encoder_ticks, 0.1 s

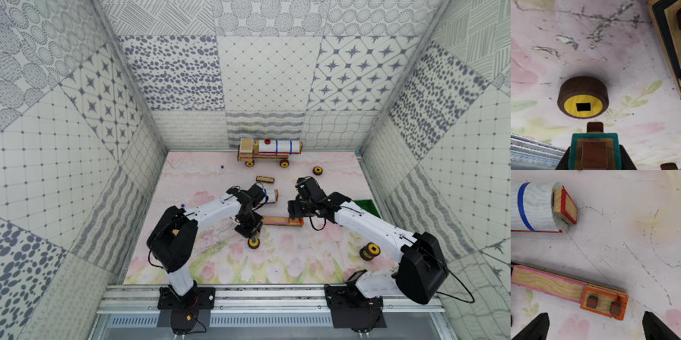R joints 34 81 60 -40 7 24, 298 -125 133, 45 17 -88, 17 -98 -10, 75. L joints -41 100 69 -56 16 -92, 210 55 73, -17 -28 -95, 77 -64 5, 31. Camera -112 59 894, 63 -1 -78, -1 -100 0
2435,2973,2728,1591,2131,2325,75,1583,3183,2837,1412,2235,1002,31

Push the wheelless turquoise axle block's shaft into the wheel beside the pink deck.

2435,2973,2728,1591,2131,2325,76,1584,3195,2816,1418,2252,1002,0
